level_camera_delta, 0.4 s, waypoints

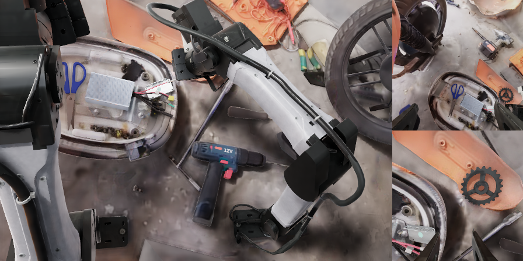R 141 753 326, -10 96 25, 97 3 26, 37. L -131 459 264, -20 70 68, 93 -7 35, 91. Camera 884, 21 95 22, 98 -21 0

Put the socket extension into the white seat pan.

R605510538496564508499 L500500500500500500501
